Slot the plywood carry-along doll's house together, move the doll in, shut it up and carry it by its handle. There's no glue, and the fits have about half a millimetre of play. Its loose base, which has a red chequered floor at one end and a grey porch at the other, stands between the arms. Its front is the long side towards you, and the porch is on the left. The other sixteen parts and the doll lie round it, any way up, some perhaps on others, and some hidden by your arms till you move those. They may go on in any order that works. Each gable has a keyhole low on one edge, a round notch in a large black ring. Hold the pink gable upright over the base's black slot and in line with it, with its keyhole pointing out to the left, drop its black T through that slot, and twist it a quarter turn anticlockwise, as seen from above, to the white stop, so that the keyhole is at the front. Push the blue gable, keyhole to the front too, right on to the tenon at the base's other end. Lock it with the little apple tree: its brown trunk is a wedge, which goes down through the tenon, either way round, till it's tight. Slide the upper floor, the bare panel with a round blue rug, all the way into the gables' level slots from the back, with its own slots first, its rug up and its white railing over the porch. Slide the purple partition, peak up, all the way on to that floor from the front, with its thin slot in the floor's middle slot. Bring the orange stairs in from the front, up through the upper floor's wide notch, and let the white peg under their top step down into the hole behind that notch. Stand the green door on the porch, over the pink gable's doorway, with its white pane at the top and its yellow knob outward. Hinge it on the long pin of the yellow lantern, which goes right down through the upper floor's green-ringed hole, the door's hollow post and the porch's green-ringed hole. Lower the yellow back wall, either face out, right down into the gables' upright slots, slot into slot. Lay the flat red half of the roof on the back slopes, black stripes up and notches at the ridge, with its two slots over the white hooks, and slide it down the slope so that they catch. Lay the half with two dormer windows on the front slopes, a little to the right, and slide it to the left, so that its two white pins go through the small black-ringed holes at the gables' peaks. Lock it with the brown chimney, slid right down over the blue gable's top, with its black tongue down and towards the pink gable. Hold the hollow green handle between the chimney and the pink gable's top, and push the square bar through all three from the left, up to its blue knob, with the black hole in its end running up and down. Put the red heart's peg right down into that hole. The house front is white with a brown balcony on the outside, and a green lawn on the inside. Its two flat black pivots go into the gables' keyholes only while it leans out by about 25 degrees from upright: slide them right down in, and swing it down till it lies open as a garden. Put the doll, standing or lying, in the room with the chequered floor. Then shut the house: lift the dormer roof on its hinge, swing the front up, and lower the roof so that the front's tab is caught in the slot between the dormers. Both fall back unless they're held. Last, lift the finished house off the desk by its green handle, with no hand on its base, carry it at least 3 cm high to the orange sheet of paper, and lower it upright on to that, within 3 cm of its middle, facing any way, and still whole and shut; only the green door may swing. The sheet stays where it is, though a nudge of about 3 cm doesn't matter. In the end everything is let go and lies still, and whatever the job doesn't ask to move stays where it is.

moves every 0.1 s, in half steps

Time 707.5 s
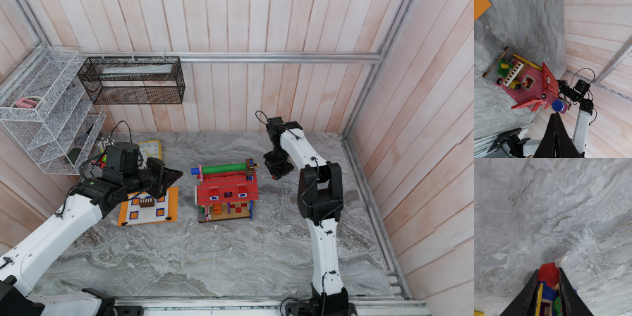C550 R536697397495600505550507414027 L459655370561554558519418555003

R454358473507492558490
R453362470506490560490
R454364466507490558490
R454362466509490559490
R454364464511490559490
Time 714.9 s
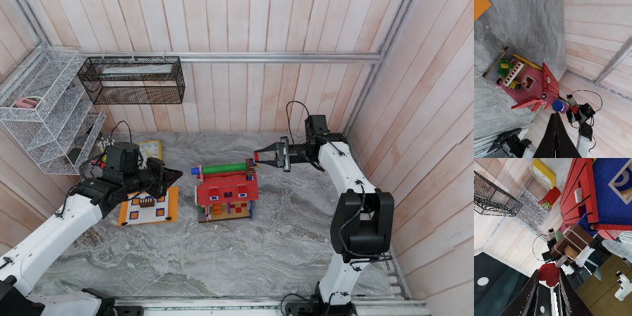C550 R514647377402521508507561421027 L459655370561554558519419555003

R500518498
R502514500
R502510500
R502510500
R502510500
R502510500
R502510500
R502510500
R500508500
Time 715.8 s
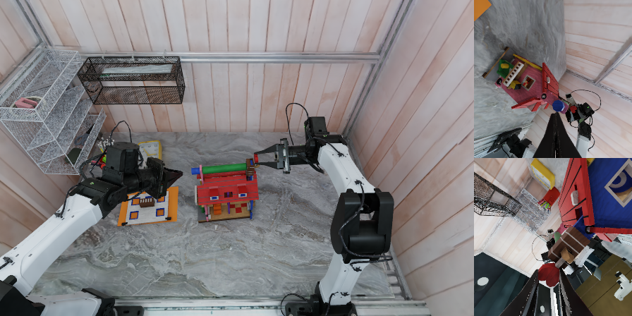C550 R514648377402520507507561421027 L459655370561554558519419555003

R500506500
R500504500
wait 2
R500506502
R500510502
R500512502
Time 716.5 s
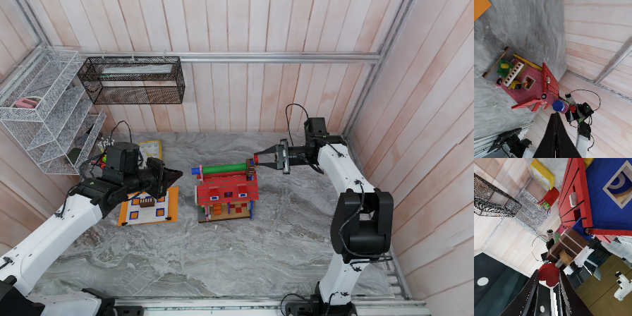C550 R514649377402520507507561421027 L459655370561554558519419555003

R502514502
R502514502
R500516502
R500516500
R500518500
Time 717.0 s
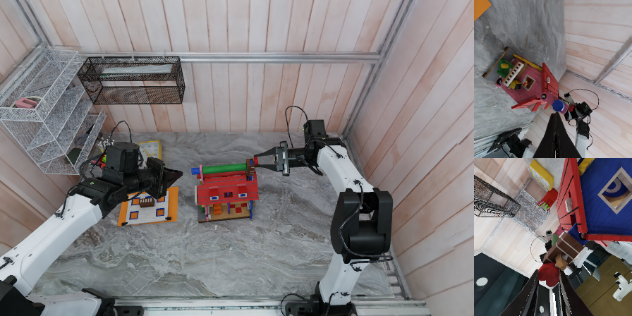C550 R514651377402521507507562422027 L459655370561554558519419555003

R500512502
R500510502
R500506502
R500506502
R500506502
R500506502
R500506502
R500506502
R502506502
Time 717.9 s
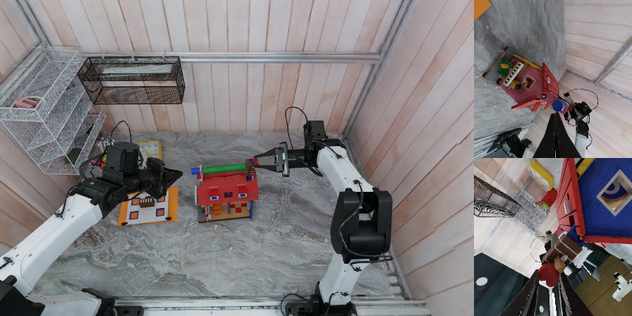C550 R514652377402520507507562422027 L459655370561554558519419555003

R502506502
R500506502
R500506500
R500504500
R502504500496500499514
R500504500496500499511
R500504500498500500507
R498496500
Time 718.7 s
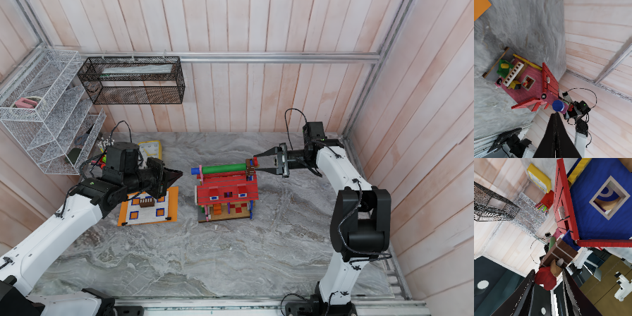C550 R514654377403522507507559420037 L459655370561554558519419555003

R500490498
R500488498
R500488498
R498490498
R498490498
R498490498
R500490498
R500490498
R498490498
R498492498
R498492500
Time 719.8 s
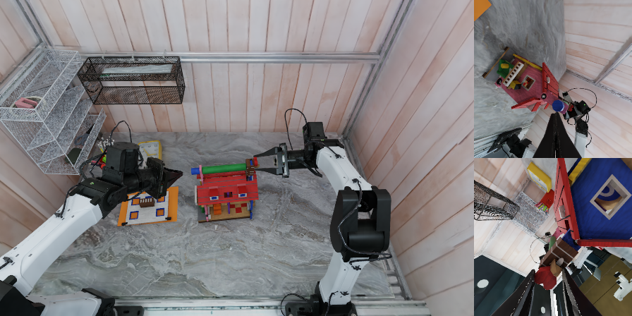C550 R514654377402521507507560420037 L459655370561554558519419555003

R500492500
R500494500
R500494500
R500494500
R500496500
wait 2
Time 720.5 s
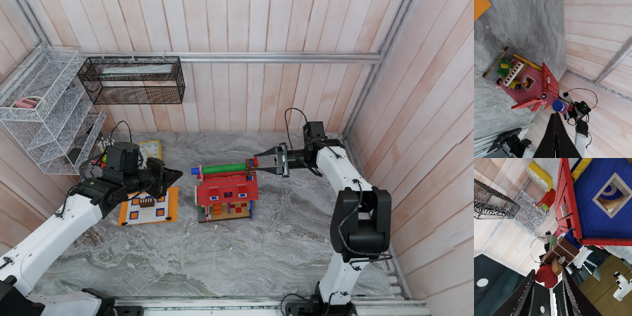C550 R514653377402521507507561421037 L459655370561554558519419555003

hold
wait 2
R516498493498500500500 L485504493500504510500
R531496486496498499500 L472506486500510522500
R536494493498500500500 L459522492501516535540
R538500503 L449530502506520544540
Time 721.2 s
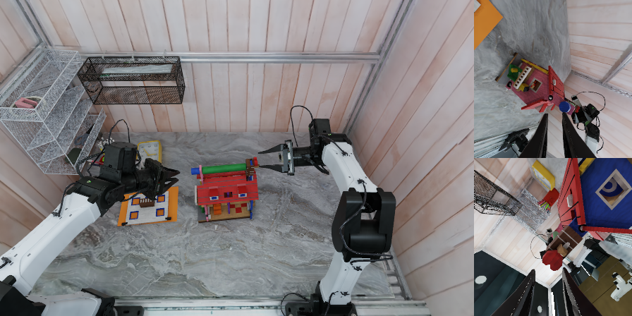C550 R518648376403521508507564424037 L455658369558559556529421553032

R522520504492500500500 L447546512504524550540
R510530502488498500500 L446562514502528553524
R502530498488498500500 L445566511499530555514
R502526500490498500500 L443564511500532553500
R501526504490500500500 L439560508498532553500
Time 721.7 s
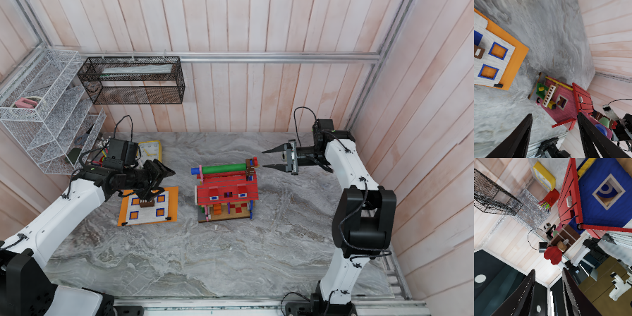C550 R520648376403521508507564424037 L446670372547574548556433548065

R501526506490500500500 L437556508498532553500
R501522504492500500500 L438554506498534553500
R502516502494500501500 L436552506498534553500
R502508500 L434550505496534552500
L432546505496532552500
